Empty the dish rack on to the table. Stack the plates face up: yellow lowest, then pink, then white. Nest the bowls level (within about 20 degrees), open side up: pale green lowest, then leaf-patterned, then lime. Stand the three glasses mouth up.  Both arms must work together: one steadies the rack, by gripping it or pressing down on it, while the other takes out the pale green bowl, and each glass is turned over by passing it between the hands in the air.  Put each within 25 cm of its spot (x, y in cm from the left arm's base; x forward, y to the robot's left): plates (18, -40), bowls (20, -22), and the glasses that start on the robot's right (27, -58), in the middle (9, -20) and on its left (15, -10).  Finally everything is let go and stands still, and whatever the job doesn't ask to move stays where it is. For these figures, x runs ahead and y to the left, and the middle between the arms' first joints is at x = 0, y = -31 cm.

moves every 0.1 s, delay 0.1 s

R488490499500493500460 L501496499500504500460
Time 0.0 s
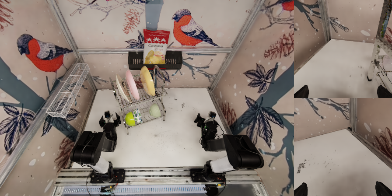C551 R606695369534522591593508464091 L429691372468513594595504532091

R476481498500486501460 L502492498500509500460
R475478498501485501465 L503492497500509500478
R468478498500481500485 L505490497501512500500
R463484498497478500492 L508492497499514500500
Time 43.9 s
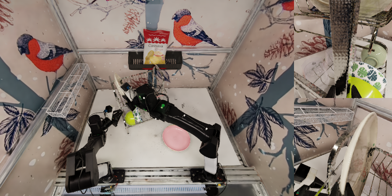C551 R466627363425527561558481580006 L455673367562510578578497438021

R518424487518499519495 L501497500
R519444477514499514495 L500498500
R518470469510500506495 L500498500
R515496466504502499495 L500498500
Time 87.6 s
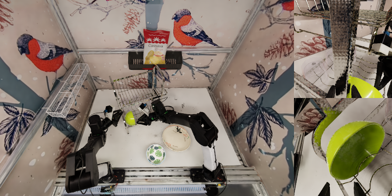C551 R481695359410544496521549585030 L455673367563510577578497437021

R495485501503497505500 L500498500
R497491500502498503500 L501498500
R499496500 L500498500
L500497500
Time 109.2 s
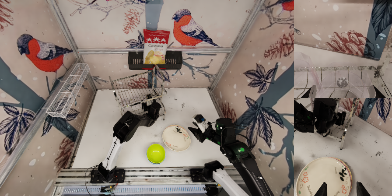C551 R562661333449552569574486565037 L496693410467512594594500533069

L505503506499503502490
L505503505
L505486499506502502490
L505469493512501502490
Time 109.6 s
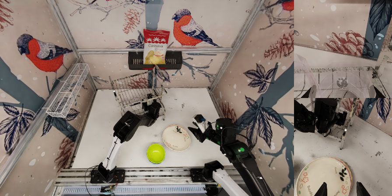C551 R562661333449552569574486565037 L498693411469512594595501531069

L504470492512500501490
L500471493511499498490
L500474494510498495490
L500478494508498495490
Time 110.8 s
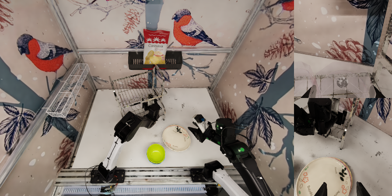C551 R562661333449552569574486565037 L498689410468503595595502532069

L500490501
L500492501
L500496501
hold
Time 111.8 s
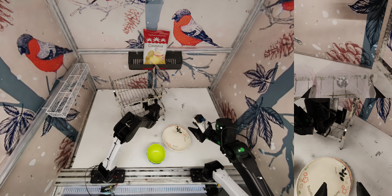C551 R562661333449552569574486565037 L499686407469501595595499531070

L496498461
L490496464
L490492465
L493491465
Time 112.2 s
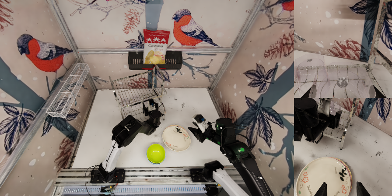C551 R562661333449552569574486565037 L499685395469501595595499531070

L497487466
L499484467
L499490478507500480490
L498499489513500458490
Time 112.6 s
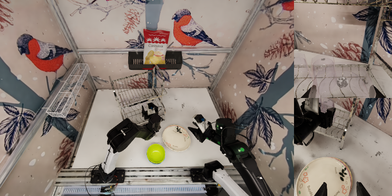C551 R562661333449552569574486565037 L498678385469499595595494531070

L498509497518500441490
L498515498521501433490
L499515499522501428490
L499515499523501426490
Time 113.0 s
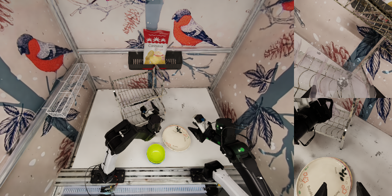C551 R562661333449552569574486565037 L498675383468498595575439524070

L499515499523501425490
L499515499524502424490
L504510489514508444490
L509505478505515464490
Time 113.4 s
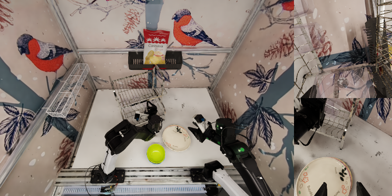C551 R562661333449552569574486565037 L498675383468498595512401503070

L514499469499521480490
L521494467497525487490
L524498469495526492490
L525506470493527496490
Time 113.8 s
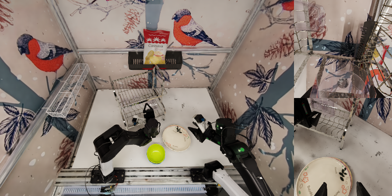C551 R562661333449552569574486565037 L499669373485500599483401498070

R491498504499495505500 L528512472492527499490
R483495508498491511500 L529514472492527499490
R474492511498486516500 L532513473493528499490
R468488512498483519500 L532513473494528499490
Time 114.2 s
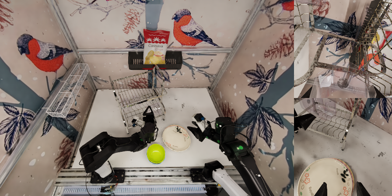C551 R561662335446552566573491568037 L505666364510503599476403506069

R465485510499482522500 L533513473494527498490
R464484509499481523500 L534512473494527498490
R473486504500486518500 L527513481495520499490
R483492499500490512500 L525511482496519499490
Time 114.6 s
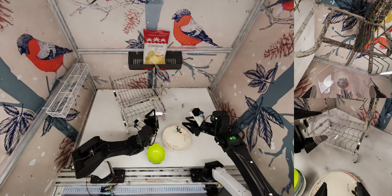C551 R553659340429542556563505577037 L513665357534506594473405515069

R491497495500494507500 L523511483496518499490
R494500495499496504500 L522510482497518499490
R496503495499497503500 L517508486497514499490
R496505495498497502500 L516508487498512499490
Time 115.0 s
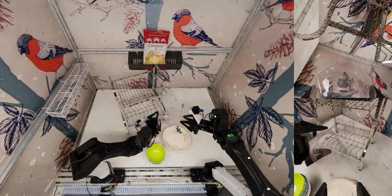C551 R550657341424537552559508580037 L518665352548507588474406522069

R497505496498498502500 L515508488498511499490
R498503497 L514508488498510499490
R499501498 L513506489499510499490
L513505489499510499490
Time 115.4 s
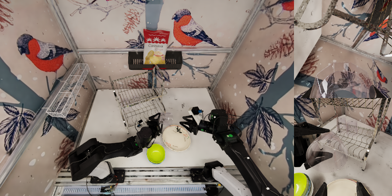C551 R549658340422537550557510581037 L521666350555508583474407526069

L512504489499509498490
L511504490499508498490
L509505492499506499490
L507505494500505499490
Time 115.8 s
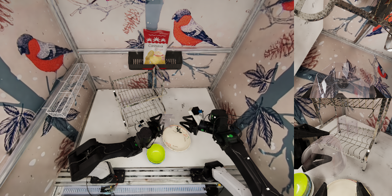C551 R549658340422537550557510581037 L523666348561508579474408528069

L505504496500504500490
L505504496
L504504497
L503504498
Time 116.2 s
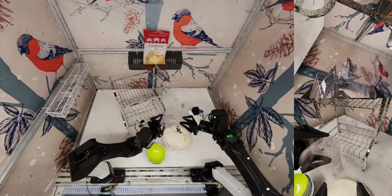C551 R549658340422537550557510581037 L524666347562508578475408529069

L503504498
L503503499
L502501500
L502501500
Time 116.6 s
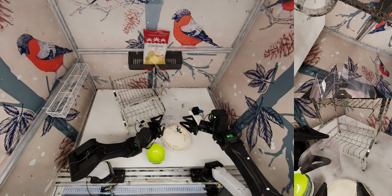C551 R549658340422537550557510581037 L524666346563508577475408530069

L502503500
L502504500
L501504500
hold
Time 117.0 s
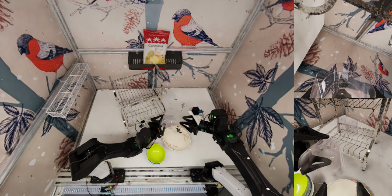C551 R549658340422537550557510581037 L524666346564507577475408530069

hold
hold
R492505506
R484510512
R478512517500500499500
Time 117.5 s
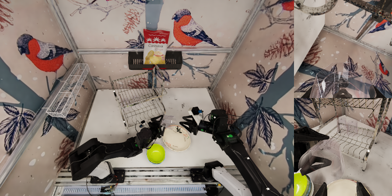C551 R548658340421537550557510582037 L524667346564508577475408530069

R476512523
R477508525502503500500
R476506524503503501500
R485499518504503501463
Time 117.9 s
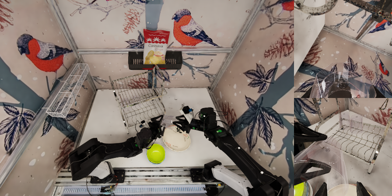C551 R540665344421541546555513583037 L524667346564508577475408530069

R493494514505504502463
R499491509505504502484
R500492508508502499493
R500493507509501498494
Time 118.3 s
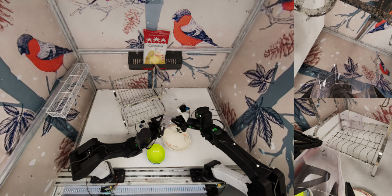C551 R537666347421540546556519580008 L524667346563507577476407528069

R500493507510500497494
R500493507509500498494
R500493506509500498494
R497481507513499501494 L500515499496500504522
R495470508517498503494 L498531498493500510522
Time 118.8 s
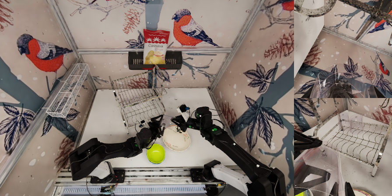C551 R537666347421540546556518581007 L524667347563507577476407528070

R496470507516498504494 L499532497492501510519
R508472494505498506500 L499530497494501511500
R519474482499498507500 L498529498495501511500
R528471474496497507500 L498529498495501511500
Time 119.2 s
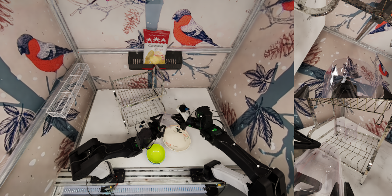C551 R538663350423535553557500582006 L524667346563508577474408531090

R531470467494496508496 L497529499496500512500
R525486477486496504496 L497529499511502530500
R521500488480497500496 L497527499526505547500
R519510498475499496496 L497522499539507560500
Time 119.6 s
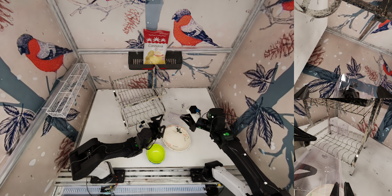C551 R550658347427536558561495579006 L524669346564511576484405527090

R520517501473501495496 L497519499546509566500
R521520501472503495495 L497517499550510569500
R523518500473506494496 L497516500552510571500
R524516502474507494495 L497516499553511572500
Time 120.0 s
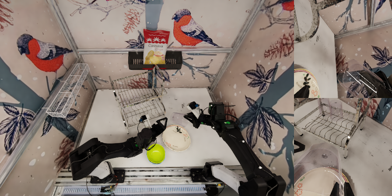C551 R559666352436557552564500577006 L524670346563512576537409484090

R525516503474509494496 L497515500553511573500
R525517503474510494496 L486511495539511556460
R525517503474511494495 L474506491525511540460
R525517503474512494496 L464499487513511527466
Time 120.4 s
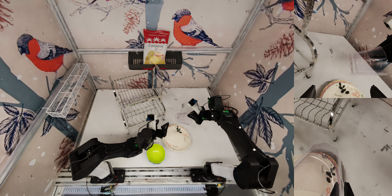C551 R568674358451575545569502573006 L523672345565514575572458446062

R526517503474514494495 L460492487507510519487
R526517502474515494495 L463496485503511517493
R526517501474516494495 L464506483499512518500
R527518501474516494495 L465513482497513519500
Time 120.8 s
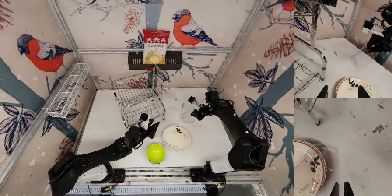C551 R578682365468588534574501567006 L511662342569513571572473436038

R527518500474517493495 L465515481496513519500
R525520497474518492495 L466514480495513518500
R523522494473519492495 L467510479495514517500
R518526489473520491495 L468504478496514515500
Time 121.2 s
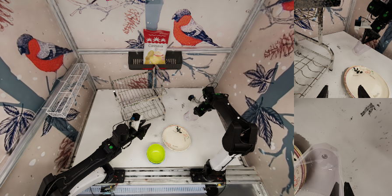C551 R587690373485597522579498561006 L498661339572521566569481430038

R513529485473521491495 L469496478497515513500
R507532479475521492495 L470494476497516512500
R500533476477519494495 L470495475497517512500
R497520475482517497525 L483500477497515510500
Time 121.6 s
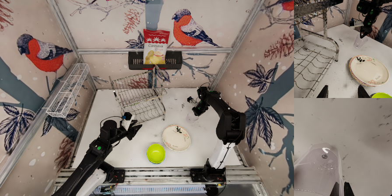C551 R592702375502600506584495554006 L486658336574529560566487426038

R497507476486515501526 L496504479497513507500
R497498477489514503519 L505507481497511504500
R497498476489513504500 L503503487498507502500
R496498476488513504500 L502500491499504502500
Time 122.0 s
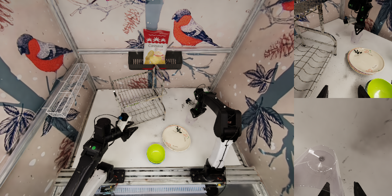C551 R592706376506600503585493552030 L482658333577534554560489421038

R496498475488513504500 L501499494500503501500
R496486476489511504500 L500498496
R497476476489509504500 L500497498
R487468476494506506500 L500497499
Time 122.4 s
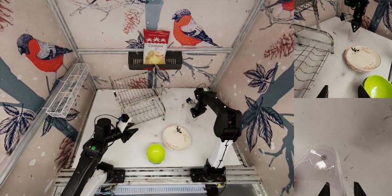C551 R592704375505600501588495547030 L483658331579535551557489419038

R478464473498503508500 L500498500
R474464470501502509500
R465468469505500511500
R460478468507499513500
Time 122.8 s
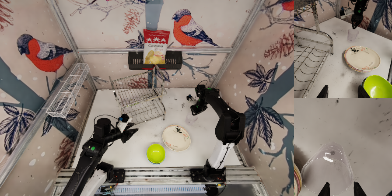C551 R587694374500600508588497547030 L483657330579535551557489418038

R456487469509499514500
R455490476511499515500
R455488481513499515500
R455486485515499516500
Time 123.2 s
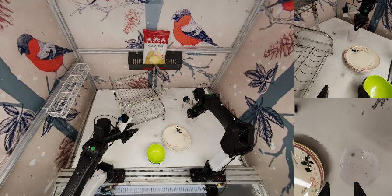C551 R575689366488597520585499553030 L483657330579535551557489418038

R455486485515499516500
R455486486515499517500
R456486488515499517500
R456486489516499517500
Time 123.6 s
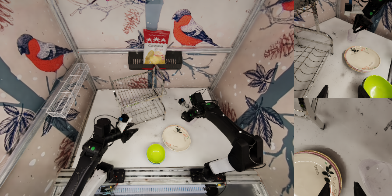C551 R561685362475590536581499558030 L483657330579535551557489418038

R456485489516499517500
R456484490516498518500
R457483492517499518500
R458483494518499518500
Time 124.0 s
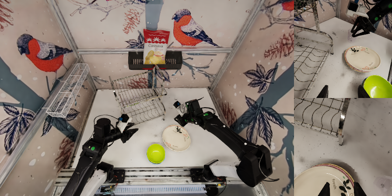C551 R547682358461578549577499563030 L483657330579535551557489419038

R458483498519500519540
R459482503520501520540
R462482510521503521535
R464481513521504522515
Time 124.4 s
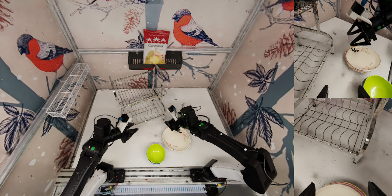C551 R534681355448562558573498568073 L483657331579535551557489419038

R467482518521504523508
R470485521519504522500
R469487526519505522500
R466486529520504523500
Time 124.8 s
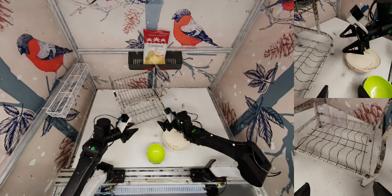C551 R523681359440542568574496568084 L483657331579534551557489419038

R471484526518504522500
R473484526515503520500
R474483527513503518500
R472484529511502516500
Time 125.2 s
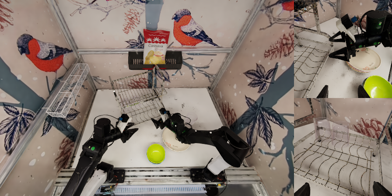C551 R514685367437525573575495566084 L483657331579534551557489419038

R472484529509502514500
R477484525506502512500
R481486521504502510500
R488489513502501508500
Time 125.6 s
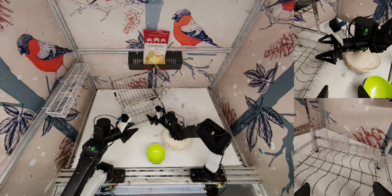C551 R505686376436516575575495565084 L483657331579534551557489419038

R490494511500501507500
R491496509500501506500
R490497510499501506500
R491497509499501505500
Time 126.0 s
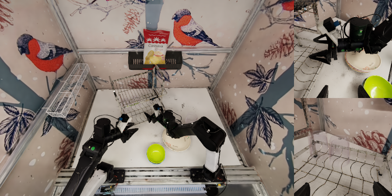C551 R502686380436513576576496565084 L483657331579534551557489419038

R492497508499501505500
R493497508499501505500
R493499507499500505500
R493499507498500505500
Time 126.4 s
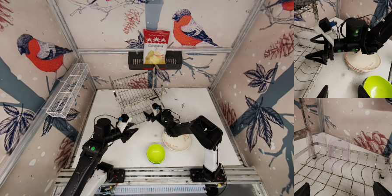C551 R500687382436512576576496565084 L483657331579535551557489419038

R495497505499501505500
R497495504499501505500
R498495502499501504500
R498495502499501504500
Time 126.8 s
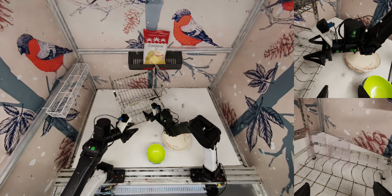C551 R499688383436512576576496565084 L483657331579535551557489419038

R498495502499501505500
R498495502499501504500
R498496501499500504500
R499497500499500503500
hold
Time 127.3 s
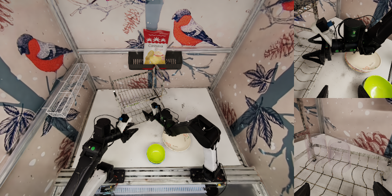C551 R499687383436511576576498565084 L483657331579535551557489419038

hold
hold
hold
hold
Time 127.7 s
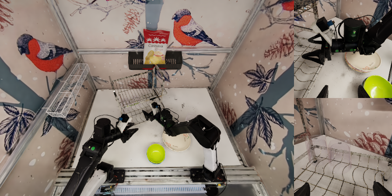C551 R499686383436510576576500565084 L483657331579535551557489419038

R492505509499500499500
R484510517
R478514524498500498500
R478520524496500496500
R478522523495500495500
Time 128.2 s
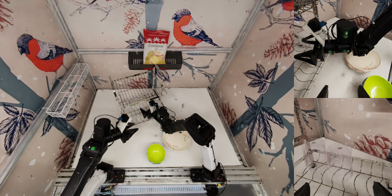C551 R494687389436508576576500565084 L483657331579535551557489419038

R478522523495500495500
R478523523494500495500
R479525523494500495500
R479524523494500495500
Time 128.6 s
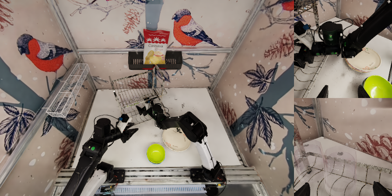C551 R486691398436510576576500565084 L483657331579535551557489419038

R479524523494500495500
R479521524495500495500
R479517524495500495500
R486515516495500495500
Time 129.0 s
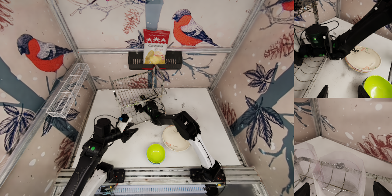C551 R478694407436512576576500565084 L483657331579535551557489419038

R494514507495500495460
R500514500495500495460
R502513499496500496460
R502513499496500496460
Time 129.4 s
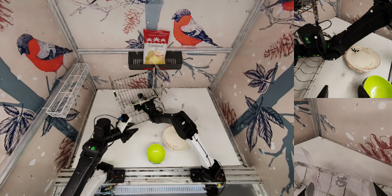C551 R475695410436513576576500565071 L483657331579535551557489419038

R502513499496500496460
R502512499496500496490
R502512499497500496490
R505489496503500502490
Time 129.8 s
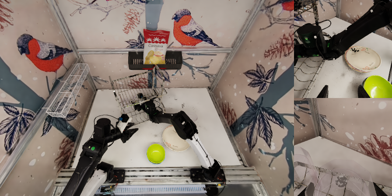C551 R475695410436513576576500565071 L483657331579535551557489419038

R508465493510500508490
R507466493509500508490
R506467495508501507490
R503467498508501507490
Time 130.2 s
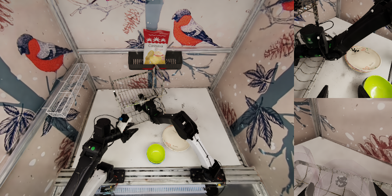C551 R476694409436512576576500565071 L483657331579535551557489419038

R503467498508500506490
R503468498508500506490
R503467498508500506490
R502468499507500506490
